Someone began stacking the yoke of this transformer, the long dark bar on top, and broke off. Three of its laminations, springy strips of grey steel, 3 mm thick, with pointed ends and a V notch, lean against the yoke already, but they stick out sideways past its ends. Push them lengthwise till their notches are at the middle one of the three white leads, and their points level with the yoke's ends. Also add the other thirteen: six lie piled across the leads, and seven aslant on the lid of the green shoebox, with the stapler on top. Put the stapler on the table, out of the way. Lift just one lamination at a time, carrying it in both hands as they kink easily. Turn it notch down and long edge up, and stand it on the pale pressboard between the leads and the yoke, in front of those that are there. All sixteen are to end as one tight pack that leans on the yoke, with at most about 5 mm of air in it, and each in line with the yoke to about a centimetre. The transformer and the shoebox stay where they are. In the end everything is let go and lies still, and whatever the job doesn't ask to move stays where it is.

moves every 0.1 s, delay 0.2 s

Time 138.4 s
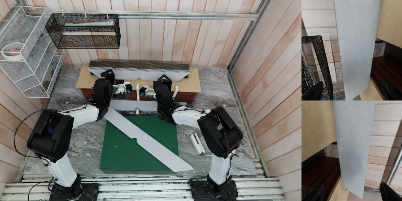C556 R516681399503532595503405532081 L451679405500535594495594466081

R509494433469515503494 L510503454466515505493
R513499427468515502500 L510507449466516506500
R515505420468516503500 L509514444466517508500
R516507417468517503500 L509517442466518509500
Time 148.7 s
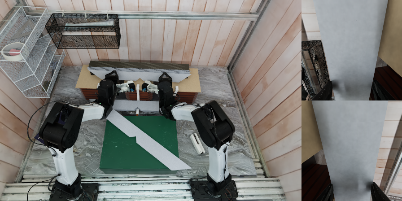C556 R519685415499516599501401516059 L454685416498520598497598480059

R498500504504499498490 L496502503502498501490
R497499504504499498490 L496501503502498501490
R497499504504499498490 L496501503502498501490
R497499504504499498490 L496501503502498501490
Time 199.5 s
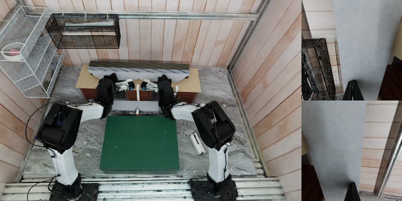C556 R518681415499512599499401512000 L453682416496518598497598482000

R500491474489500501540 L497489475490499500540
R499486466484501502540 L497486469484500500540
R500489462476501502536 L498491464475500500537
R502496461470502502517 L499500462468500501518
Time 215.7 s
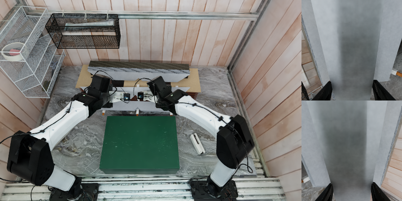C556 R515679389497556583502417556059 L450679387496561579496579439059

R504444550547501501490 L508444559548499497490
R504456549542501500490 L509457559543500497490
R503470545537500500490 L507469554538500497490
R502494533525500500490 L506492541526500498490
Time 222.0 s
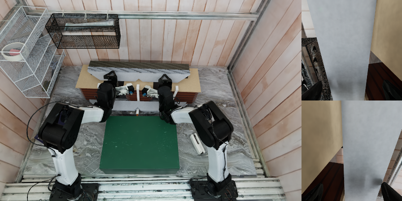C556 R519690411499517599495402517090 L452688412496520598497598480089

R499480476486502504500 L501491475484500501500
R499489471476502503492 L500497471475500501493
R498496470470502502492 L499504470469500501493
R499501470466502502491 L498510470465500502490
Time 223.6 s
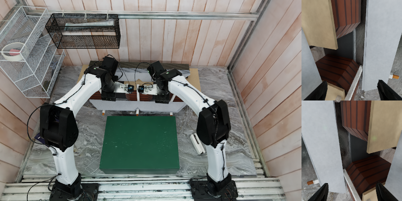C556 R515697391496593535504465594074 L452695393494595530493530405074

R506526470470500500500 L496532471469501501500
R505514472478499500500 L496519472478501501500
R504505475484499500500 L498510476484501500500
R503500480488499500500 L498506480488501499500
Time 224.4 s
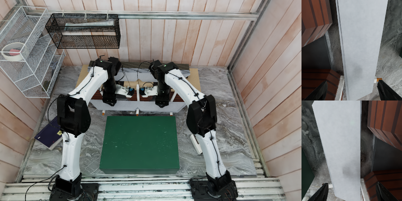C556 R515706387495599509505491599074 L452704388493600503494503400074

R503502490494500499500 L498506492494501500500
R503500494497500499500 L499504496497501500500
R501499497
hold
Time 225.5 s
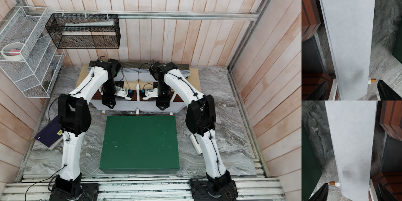C556 R516708383496600502504498600074 L451708385492600496493495400074

R499513506502498501500 L501507502504497499500
R499511506503499501500 L502503503504497499500
R498506506503499501500 L502497504505498499500
R499506505 L502495504505498499500
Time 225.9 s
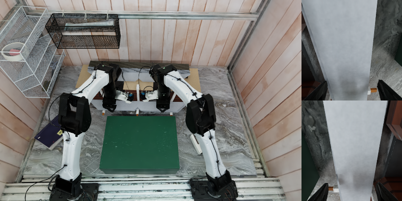C556 R516712384496600502502499600074 L451713384492599494494493400074

R499504504 L502495503504498499500
R500504503 L501496503504498499500
R500504503 L501496502504498499500
R500503503 L502497502504498499500
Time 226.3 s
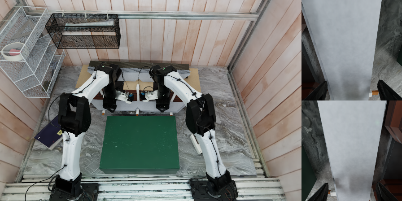C556 R516713384496600502502498600074 L451714384492600495494494400074

R500502503 L501497502503498499500
R500503503 L501497502503498499500
R500503502 L501497502503498499500
R500502502 L501497502503498499500
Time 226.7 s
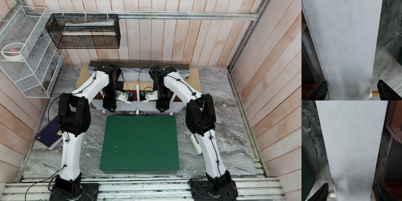C556 R516714384496600502502498600074 L451714384493600496494495400074

R501503502 L501498502503498499500
R501503502 L501498502503498499500
R500502502 L501498502
R500499502 L501498502
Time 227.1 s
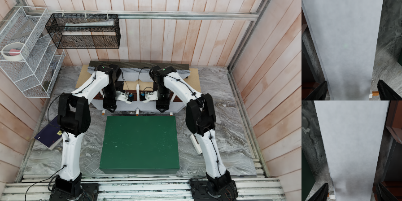C556 R516715384496600502501498600074 L451714384493600496495496400074

R500499502 L501499502
R500500502
hold
R501499502
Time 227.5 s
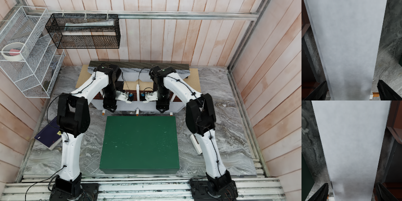C556 R516715384496600503501497600074 L451714384493600497496497400074

R501498501
R501498501
R501498501
R501498501
R501498501
R500498501
R500498500
R500498500
R500498500
R500498500
R500498500
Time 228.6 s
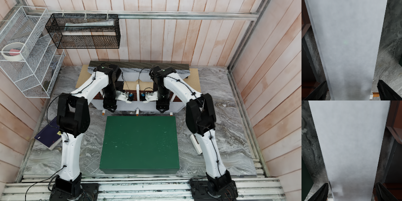C556 R516716385496600503502497600074 L451714385494600498496498400074

R500498500 L499500498
R500497501 L499500498
R500497500 L499500498
R499497500501501501500 L499499498499502501500
R499497500501503501500 L499499498499503501500
R499497500 L499499498
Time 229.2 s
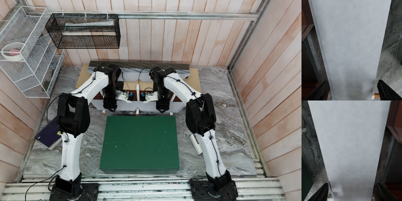C556 R516716384496600503502497600074 L451714385494600499496498400074

R499498501
hold
hold
hold
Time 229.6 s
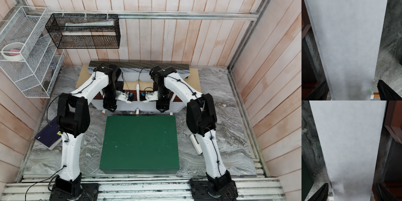C556 R516715385495600504503496600074 L451714385494600498495498400074

hold
L500499501500499500500
L500499501500498500500
hold
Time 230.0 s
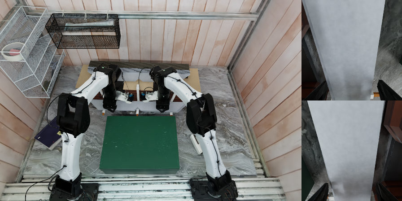C556 R516715385495600504504496600074 L451714385493600498494497400074

hold
hold
hold
hold
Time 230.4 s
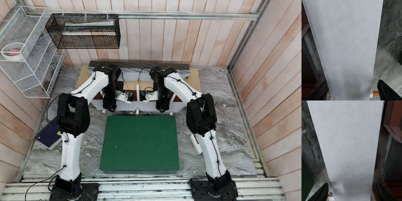C556 R516715385495600504504496600074 L451713384493600497494497400074

hold
hold
hold
hold
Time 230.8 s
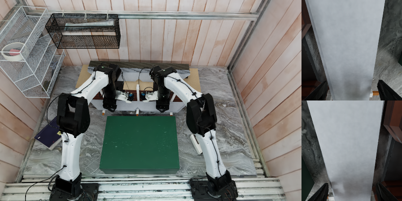C556 R516715385495600504504496600074 L451713384493600498495497400074

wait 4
L500502501500502500500
L500502500
hold
L500502500
L499502499
L500502499
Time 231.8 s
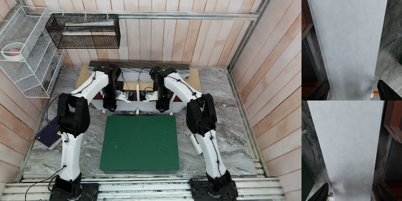C556 R516715385495600504504496600074 L451713385493600498495498400074

L500502499
L500502499
L499502499
L499502499
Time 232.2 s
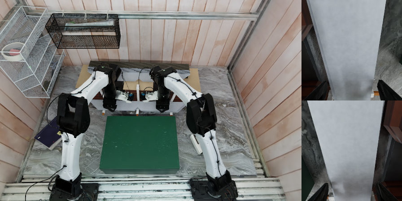C556 R516715385495600504504496600074 L451713385493600498494498400074

hold
L500502499
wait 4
L500502499500499500500
L500502499500498500500
L500502499
hold
hold
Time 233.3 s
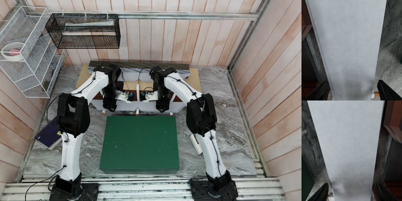C556 R516715385495600504504496600074 L451714385493600498494498400074

hold
hold
hold
hold
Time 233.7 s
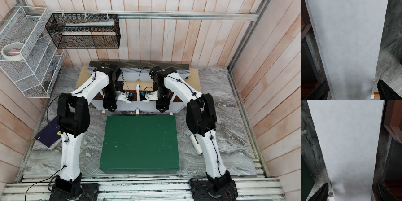C556 R516715385495600504504496600074 L451714385493600498495498400074

hold
hold
L500499500500502500500
hold
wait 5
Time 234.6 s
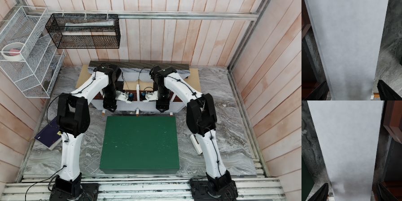C556 R516715385495600504504496600074 L451714385493600498495498400074

L500499500500500500500
L500498500500498500500
hold
hold
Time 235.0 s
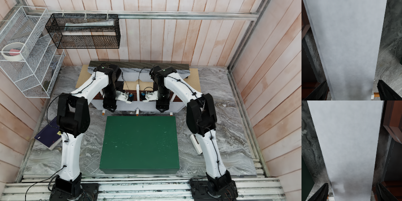C556 R516715385495600504504496600074 L451714384493600498494497400074

hold
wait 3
L500499501501501500500
hold
hold
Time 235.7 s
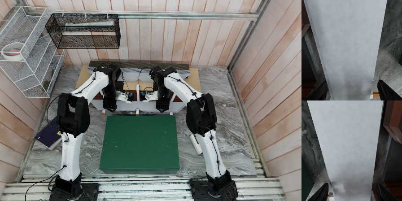C556 R516715385495600504504496600074 L451714385493600498496497400074

hold
hold
hold
hold
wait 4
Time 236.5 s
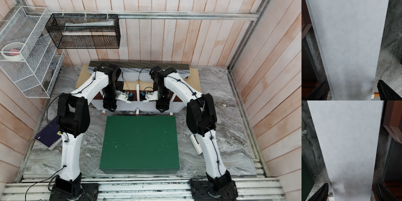C556 R516715385495600504504496600074 L451714385493600499495498400074

hold
hold
L500498500
L500498500
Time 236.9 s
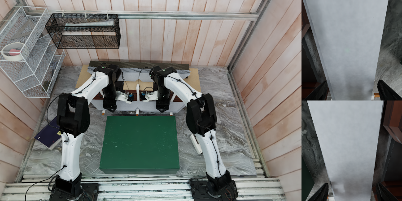C556 R516715385495600504504496600074 L451714385493600498495498400074

R500501500500500500476 L500498500500501500476
R500501500500500500476 L500498500500501500476
R500501500500500500487 L500498499500500500486
R500501500500499500491 L500498499500500500491
R500501500500499500491 L500498500500500500491
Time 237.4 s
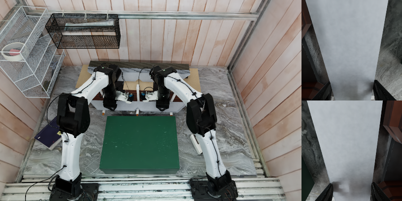C556 R516715385495600504504496600059 L451714385493600498494498400059

R500501500500500500491 L500498500500500500491
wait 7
L500499499500500500514
L500499500500500500507
hold
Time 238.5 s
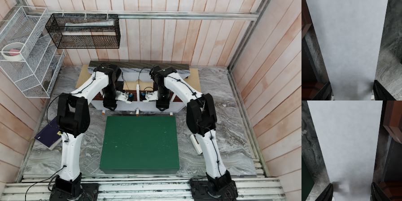C556 R516715385495600504504496600059 L451714385493600498494498400062

hold
L501500502
L501500502
L500500502
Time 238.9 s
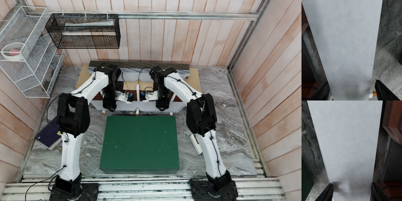C556 R516715385495600504504496600059 L451713384493600498494497400067

L500499502
L501499502
L501499502
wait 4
L500500501500500500483
L500501501500500500483
L500501499499500500490
L500501499499500500491
L500501500499500500491
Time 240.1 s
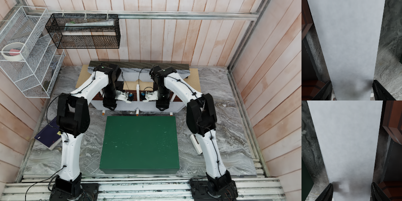C556 R516715385495600504504496600059 L451713385493600498494498400059

hold
L500502499
L501504499
L500504499
L500504499
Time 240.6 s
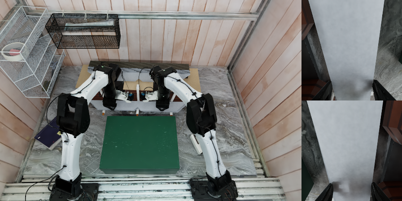C556 R516715385495600504504496600059 L451712385493600498494498400059

L500504499
L500504499
L500504499
L500503499
L500503499
L500503499
L500503499
L500503499
L500503499
R501498499 L500501499
R502495498499500499490 L500499498
R501487503506500499490 L501490503507500499490
R500478508514501499490 L501481509514499499490
R499464513525501498490 L502465514526499498490
R499450519535503498490 L501449520535498498490
R499439520541502499490 L500438521541497498490
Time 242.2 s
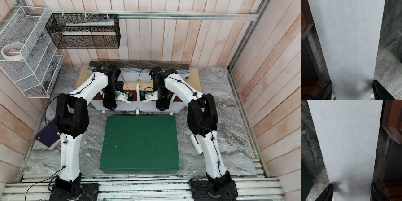C556 R516714384495599510504490599059 L451712384495600504494504400059

R498433522544502499490 L499432522544497499490
R499433521543501499490 L498434520543496499490
R498436520542502498490 L497437519542495499490
R499438518542502498490 L497437519542495499490
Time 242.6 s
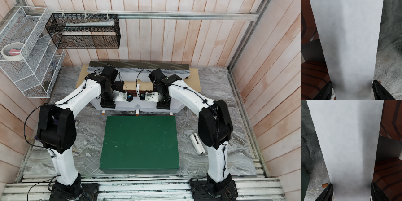C556 R517700384497591541504459591059 L452699384497593536493535407059

R499436517542502498490 L497434517543495498490
R499433518543501498490 L497431519544495498490
R498429520544501498490 L496428521545496497490
R498430530546500498490 L498428532547496496490
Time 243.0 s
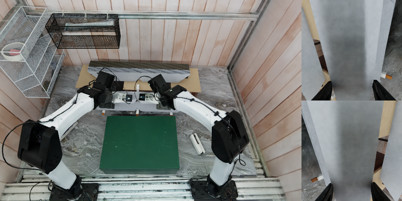C556 R517689385498574568504433574059 L452688384497578563494563422059

R497432539547500498490 L500429541548497496490
R498435549548500499490 L502432550550497495490
R498433555549501502500 L502435554550498495490
R500442556545501504500 L503448554545498494490
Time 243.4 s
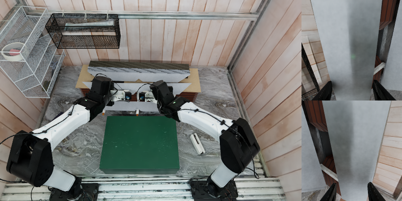C556 R516679391497547588498412547049 L452677392498551586493586449059

R500500500500500500500 L500500500500500500490
R500500500500500500500 L500500500500500500490
R498494494 L499493494
R497481504506500503500 L500483504507499497490
